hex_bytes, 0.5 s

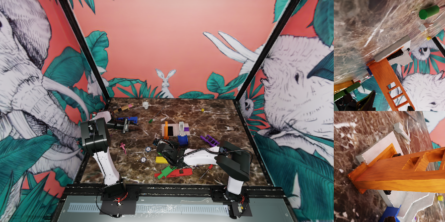R 27 790 409, -8 50 86, 41 -77 49, 0. L -200 777 503, 85 49 17, 13 -52 85, 29. Camera 874, 1 77 64, 100 -1 0

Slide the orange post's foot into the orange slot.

8446FD91A8DD79956EFFF800800800800800800B3C
